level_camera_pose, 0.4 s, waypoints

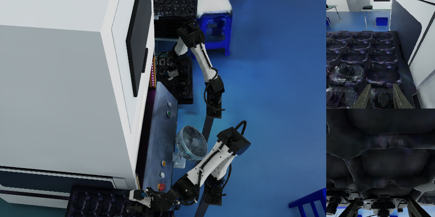R 144 1604 1225, 25 97 -4, 4 3 100, 69. L -126 1199 327, -95 31 6, 6 0 100, 33. Camera 1431, 0 85 53, 100 0 0
R536901556525597496504503600069 L469800332405531506506500600033

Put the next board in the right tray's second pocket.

R535901559524597499504501600062 L469801332406533507507499600033
